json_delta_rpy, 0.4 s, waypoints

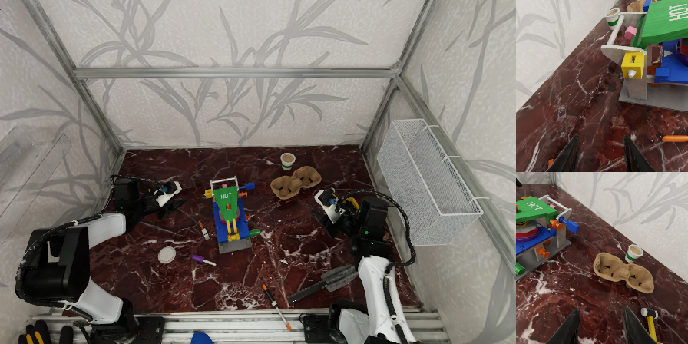R 298 -259 207, 76 53 -39, 64 -71 29, 42. L 393 201 123, 60 -66 -45, -80 -51 -32, 42. Camera -121 -72 892, 63 0 -78, -1 -100 0

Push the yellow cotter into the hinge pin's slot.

{"right": {"position": {"x": -15.7, "y": -1.8, "z": -5.4}, "rotation": {"roll": 7.7, "pitch": 15.7, "yaw": -2.4}}, "left": {"position": {"x": 20.7, "y": 39.7, "z": -7.3}, "rotation": {"roll": -0.3, "pitch": 17.6, "yaw": 14.1}}}
